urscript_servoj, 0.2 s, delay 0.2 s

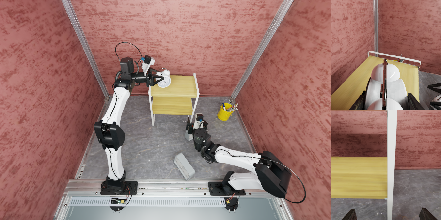R joints 47 75 32 35 47 6, 338 -129 218, 100 0 -9, 0 -100 1, 69. L joints -7 116 127 -22 66 7, 482 83 429, 27 -96 -8, -96 -28 6, 46. Camera -138 66 881, 64 -2 -77, 0 -100 2
servoj([0.8149, 1.3097, 0.5536, 0.6035, 0.8129, 0.0988]) # right
rq_move(61) # right
servoj([-0.1223, 2.0213, 2.2190, -0.3758, 1.1465, 0.1138]) # left
rq_move(127) # left

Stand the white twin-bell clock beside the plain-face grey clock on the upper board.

servoj([-0.1054, 2.0689, 2.2859, -0.3626, 1.1891, 0.1213]) # left
rq_move(253) # left
